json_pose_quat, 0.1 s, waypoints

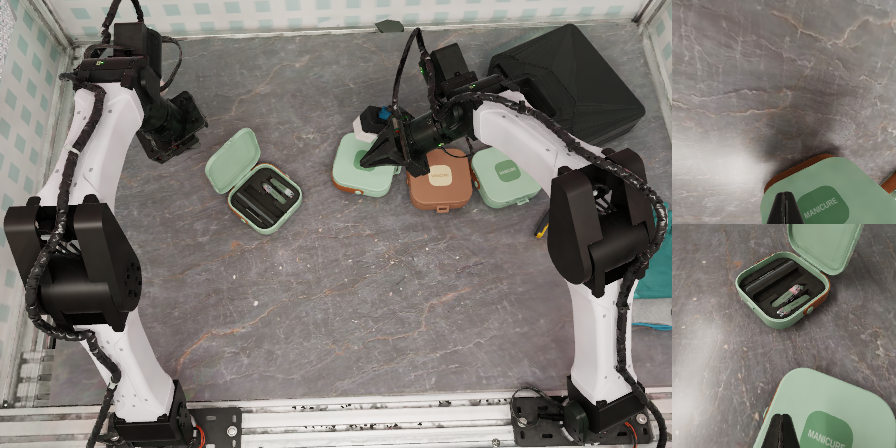R 403 -4 89, -10 81 -58, 99 12 -1, 0. L 441 279 110, 22 -17 -96, 44 -86 25, 0. Camera -20 47 880, 37 1 -93, -3 -100 -2
{"right": {"position": [0.403, -0.004, 0.089], "rotation": [0.344, -0.591, -0.665, -0.301], "gripper": 0.000}, "left": {"position": [0.441, 0.279, 0.110], "rotation": [0.108, 0.961, 0.238, 0.086], "gripper": 0.000}}

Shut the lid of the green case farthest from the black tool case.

{"right": {"rotation": [0.346, -0.589, -0.665, -0.303]}, "left": {"position": [0.416, 0.257, 0.113], "rotation": [0.113, 0.963, 0.233, 0.079]}}
